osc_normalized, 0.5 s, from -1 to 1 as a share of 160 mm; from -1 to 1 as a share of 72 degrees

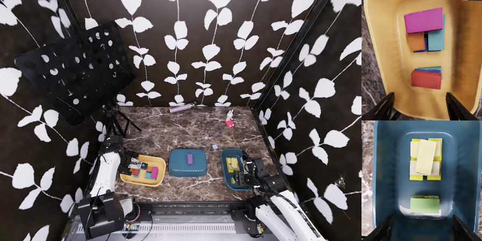R 151 -270 96, 41 6 -91, 2 -100 -6, 76. L 213 317 97, 16 -19 -97, -95 24 -20, 75. Camera -101 71 899, 62 -2 -78, -1 -100 2

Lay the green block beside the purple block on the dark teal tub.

[0.008, -0.010, -0.232, -0.023, 0.084, 0.007, -0.62, 0.000, -0.004, 0.002, -0.002, -0.002, -0.001, -0.61]
